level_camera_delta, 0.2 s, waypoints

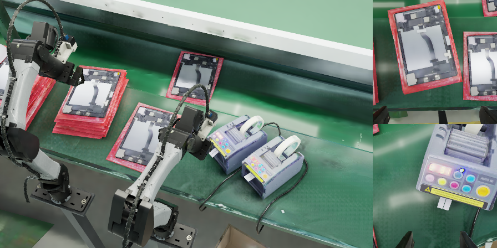R 41 1034 659, 37 82 43, 77 -2 -64, 48. L -396 895 839, 16 89 44, 94 1 -35, 93. Camera 1203, -1 81 59, 100 1 0

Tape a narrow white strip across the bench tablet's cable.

R509549499517526493480
